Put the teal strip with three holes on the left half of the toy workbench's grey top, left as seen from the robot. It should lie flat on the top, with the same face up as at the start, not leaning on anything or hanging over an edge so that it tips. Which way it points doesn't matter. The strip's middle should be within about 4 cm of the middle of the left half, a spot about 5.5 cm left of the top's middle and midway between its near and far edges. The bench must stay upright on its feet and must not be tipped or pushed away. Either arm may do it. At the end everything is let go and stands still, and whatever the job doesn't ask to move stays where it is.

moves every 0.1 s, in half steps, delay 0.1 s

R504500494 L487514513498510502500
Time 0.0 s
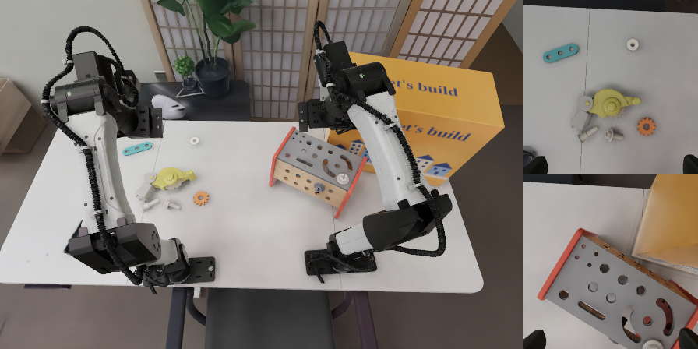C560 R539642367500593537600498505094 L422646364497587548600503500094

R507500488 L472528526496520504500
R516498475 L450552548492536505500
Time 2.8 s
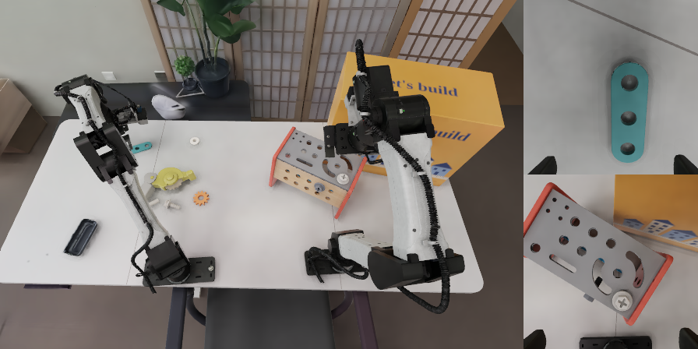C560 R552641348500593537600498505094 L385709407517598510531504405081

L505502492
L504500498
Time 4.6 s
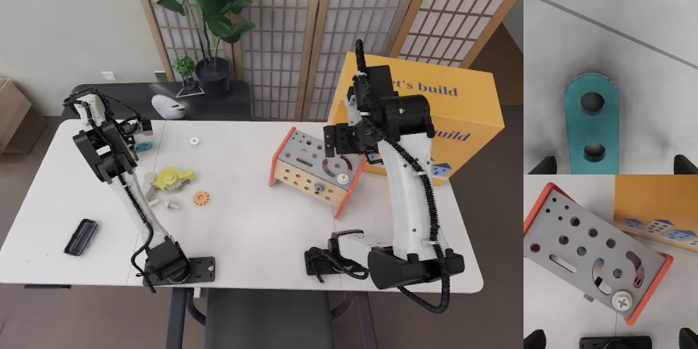C560 R552641348500593537600498505094 L387719401522597501531494405081

L500496524512498507500
L500498522512498507493
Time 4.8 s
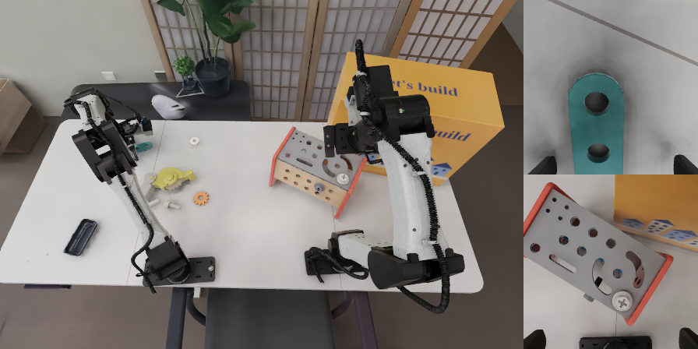C560 R552641348500593537600498505094 L387720402521598503531496405081

L503500518510498505493
L503502514508498505490
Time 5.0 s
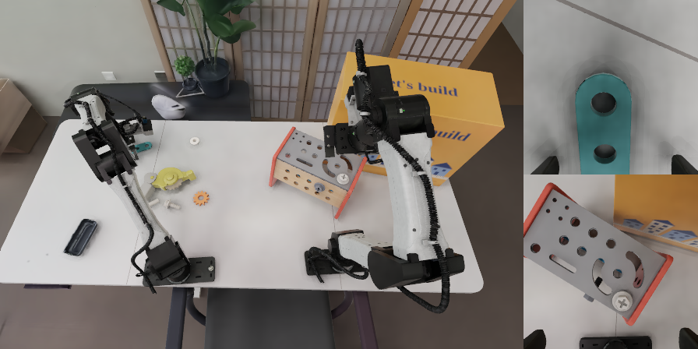C560 R552641348500593537600498505094 L387720403520598505531498405076

L505502512504498502493
L505502508504498502489
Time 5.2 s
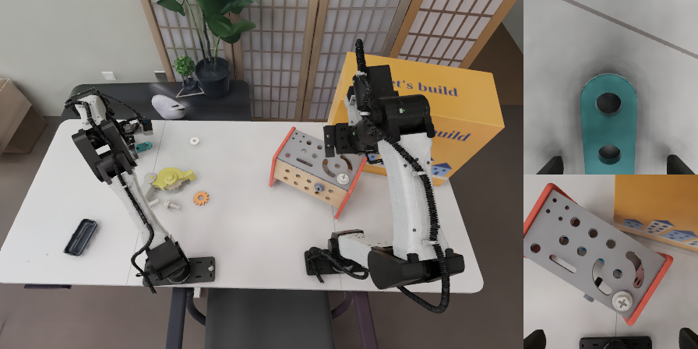C560 R552641348500593537600498505094 L386720404519598506531500405070

L508502507502498500492
L508502507502498500488
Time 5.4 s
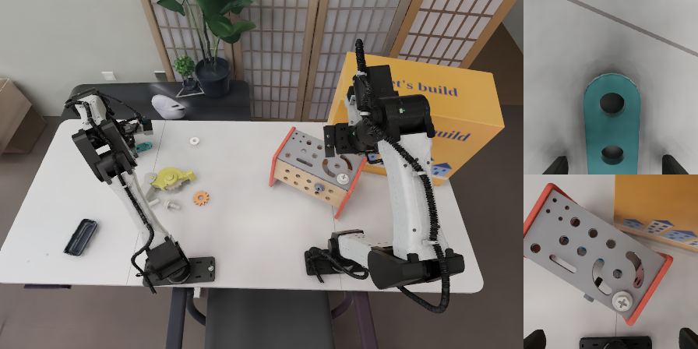C560 R552641348500593537600498505094 L386720404519598507531501405063

L508502503500498500492
L510502503
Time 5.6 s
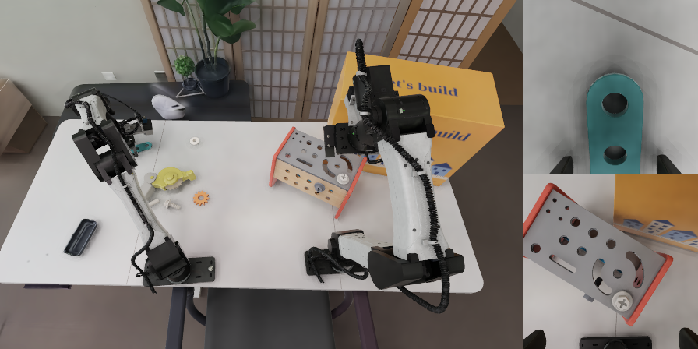C560 R552641348500593537600498505094 L386720404519598507531501405056

L510502501
L508502501
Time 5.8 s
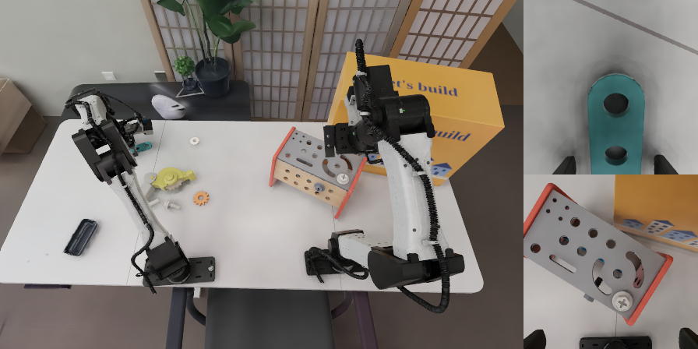C560 R552641348500593537600498505094 L386720404519598508532501405054

L508502501
L508500501500500500492
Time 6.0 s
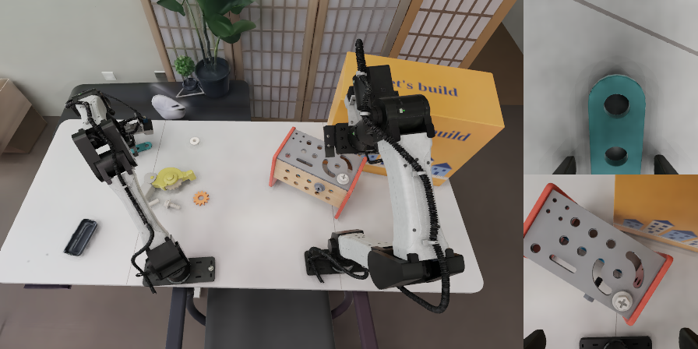C560 R552641348500593537600498505094 L386720404518598508532502405054

L506500500500500500492
L504500498498500498460
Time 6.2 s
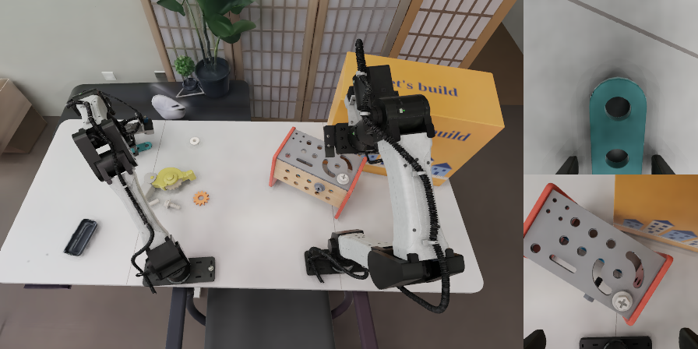C560 R552641348500593537600498505094 L387720405518598508532502405049

L500500498500500498460
L498500498498500498466
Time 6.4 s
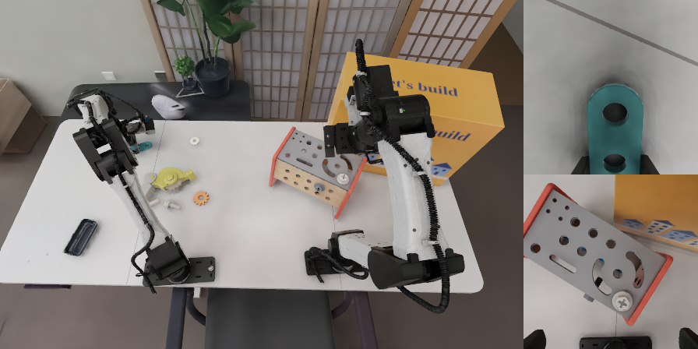C560 R552641348500593537600498505094 L388720405518598508532502405034

L496500498500500498466
L496500498500500498466
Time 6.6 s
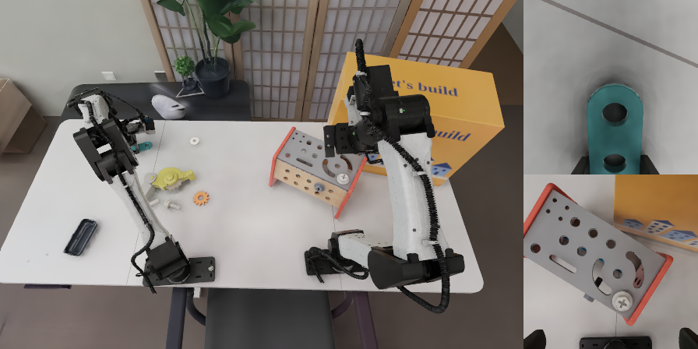C560 R552641348500593537600498505094 L388720405518598508532502405034

L496488498
L498476498
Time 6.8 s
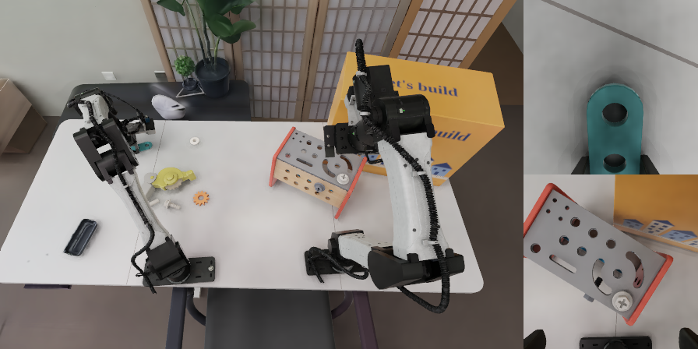C560 R552641348500593537600498505094 L388720405518598508532502405034

L502448500
L502426504
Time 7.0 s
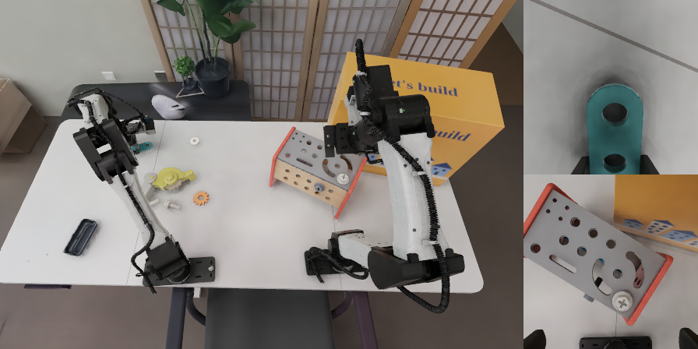C560 R552641348500593537600498505094 L388719404519598506532500405034

L510412503
L520408496
